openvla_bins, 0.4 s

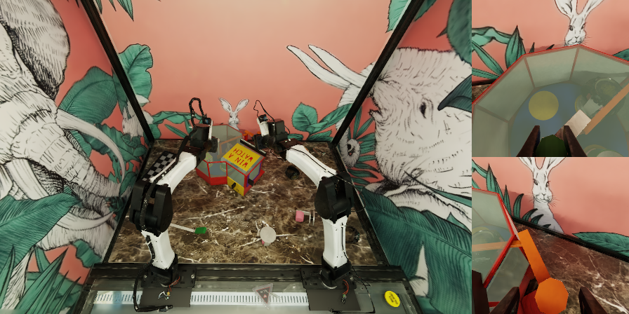R 113 -98 946, -34 -27 90, 92 -29 27, 55. L -123 -82 919, 12 -31 94, 99 13 -8, 22. Camera 874, 1 -65 -76

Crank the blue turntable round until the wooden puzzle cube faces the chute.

128 128 128 128 128 128 151 131 124 131 127 127 127 31
